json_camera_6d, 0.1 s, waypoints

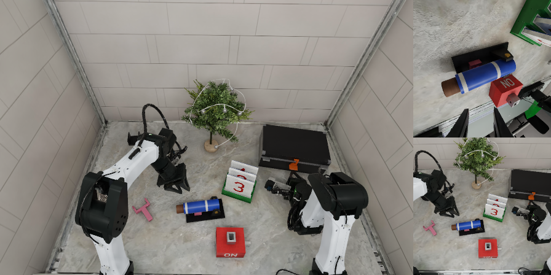R 357 164 1016, 14 -55 83, -11 82 56, 36. L -82 186 872, 45 69 56, 89 -34 -29, 30. Camera 922, 1 -65 -76
{"right": {"position": [0.357, 0.164, 1.016], "rotation": [0.984, 0.167, -0.055, -0.108, 0.821, 0.560], "gripper": 0.036}, "left": {"position": [-0.082, 0.186, 0.872], "rotation": [0.007, -0.635, 0.772, 0.892, -0.345, -0.291], "gripper": 0.030}}

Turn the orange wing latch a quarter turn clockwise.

{"right": {"position": [0.363, 0.153, 1.005], "rotation": [0.982, 0.179, -0.063, -0.104, 0.785, 0.611], "gripper": 0.036}, "left": {"position": [-0.082, 0.186, 0.872], "rotation": [0.005, -0.628, 0.778, 0.895, -0.344, -0.284], "gripper": 0.031}}
